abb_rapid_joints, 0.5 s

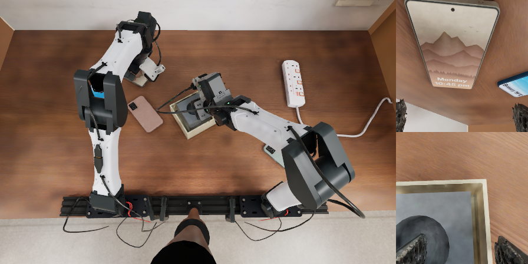R joints 33 94 54 -14 3 5, 347 -29 93, 51 28 -81, 47 -88 -1, 56. L joints -11 137 119 -63 -28 109, 509 242 85, 24 44 -87, -89 45 -2, 90. Camera -17 -2 806, 34 -1 -94, 0 -100 1
T_ROB_R: MoveAbsJ [32.8,94.3,54.5,-14.4,2.9,5.3], vmax, fine, tool0;
T_ROB_R: g_MoveTo 56.2;
T_ROB_L: MoveAbsJ [-11.2,136.9,119.4,-62.7,-28.5,108.8], vmax, fine, tool0;
T_ROB_L: g_MoveTo 90.4;

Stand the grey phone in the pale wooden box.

T_ROB_R: MoveAbsJ [32.0,83.6,57.0,-28.3,2.4,2.2], vmax, fine, tool0;
T_ROB_R: g_MoveTo 56.3;
T_ROB_L: MoveAbsJ [-14.2,138.3,118.1,-61.3,-27.8,109.9], vmax, fine, tool0;
